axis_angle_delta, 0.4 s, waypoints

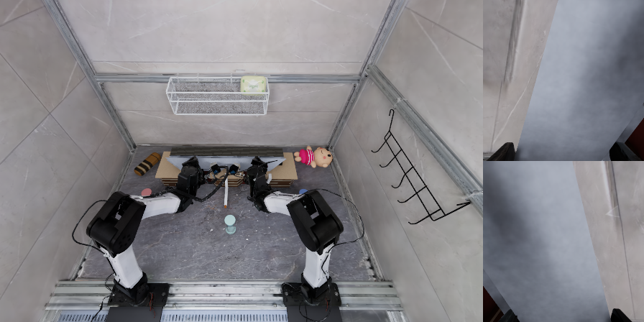R 480 -119 155, 97 0 -26, 24 -30 92, 67. L 482 141 155, 96 -1 -26, -26 -30 -92, 68. Camera -125 -53 888, 65 -1 -76, 0 -100 0

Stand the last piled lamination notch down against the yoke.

right position: 0.5 0.1 0.1; rotation: 0.47 -0.87 -0.15 6.5; gripper: 6.4
left position: 0.6 0.0 -0.1; rotation: -0.42 -0.90 0.08 6.3; gripper: 6.4
